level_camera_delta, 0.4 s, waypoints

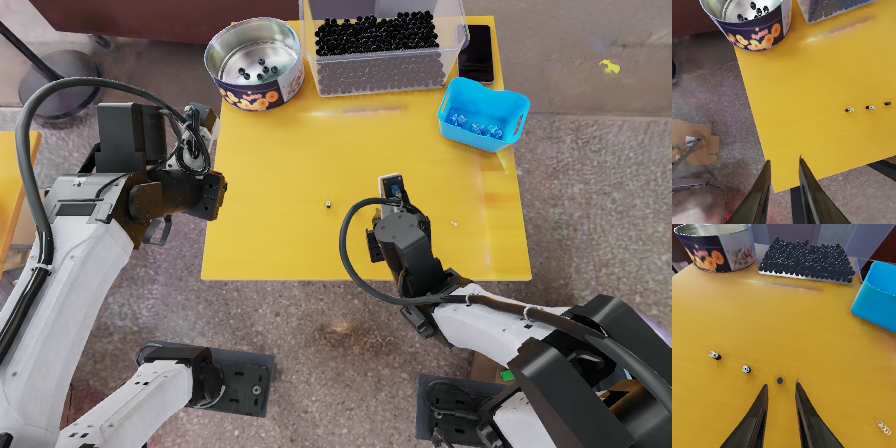R 64 663 254, -14 57 81, 98 -5 20, 25. L -213 562 264, 15 87 48, 96 0 -30, 26. Camera 713, -4 94 33, 100 4 0

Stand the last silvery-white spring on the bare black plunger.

R546472493456466488501 L500500500500500500499
